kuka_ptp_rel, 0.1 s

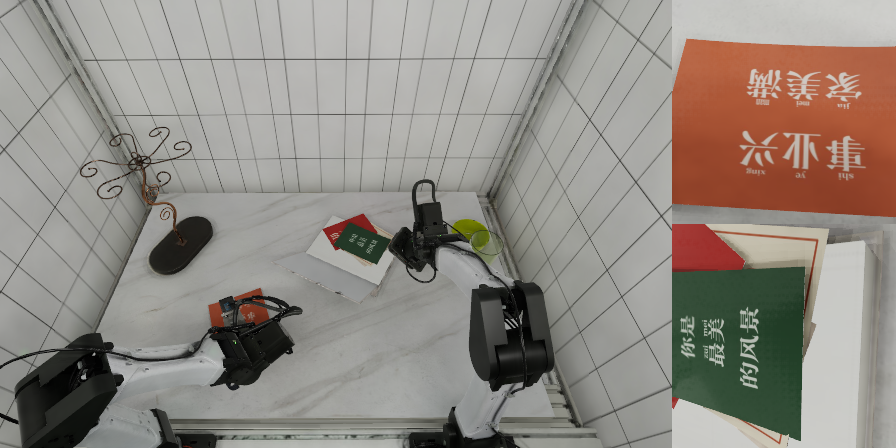R joints 7 100 69 -22 -14 45, 443 -210 104, 54 31 -78, -38 -74 -56, 30. L joints -54 84 36 -28 -49 -73, 244 177 55, 70 30 -64, 41 -91 1, 31. Camera -116 -53 876, 65 0 -76, 0 -100 0

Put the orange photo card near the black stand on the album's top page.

R: PTP_REL {A1 1.05, A2 -0.87, A3 0.78, A4 -2.84, A5 -0.14, A6 -0.90}
R: GRIP(31.1)
L: PTP_REL {A1 3.23, A2 0.38, A3 0.30, A4 2.69, A5 1.66, A6 3.98}
L: GRIP(32.2)
